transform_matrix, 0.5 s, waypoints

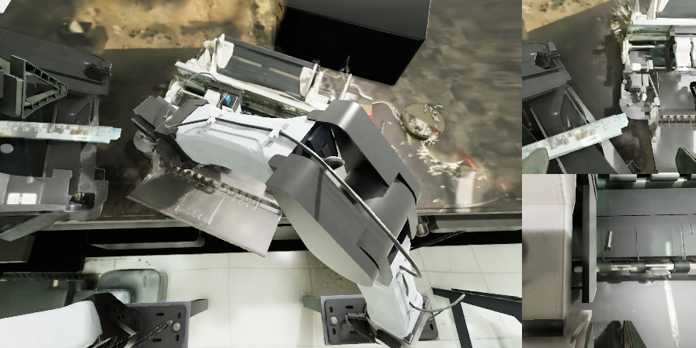R 351 63 32, 49 -22 -85, -42 -91 -1, 23. L 343 313 262, 57 -27 -77, -42 -91 1, 92. Camera 59 0 553, 40 -3 -92, -3 -100 2
right matrix: 0.763 -0.424 0.487 0.351 -0.365 -0.905 -0.218 0.063 0.533 -0.012 -0.846 0.032; gripper: 0.023
left matrix: 0.707 -0.419 0.570 0.343 -0.318 -0.908 -0.273 0.313 0.632 0.011 -0.775 0.262; gripper: 0.092

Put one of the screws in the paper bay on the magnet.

right matrix: 0.777 -0.424 0.465 0.346 -0.352 -0.905 -0.238 0.056 0.522 0.022 -0.853 0.023; gripper: 0.022
left matrix: 0.706 -0.419 0.570 0.343 -0.319 -0.908 -0.273 0.313 0.632 0.011 -0.775 0.263
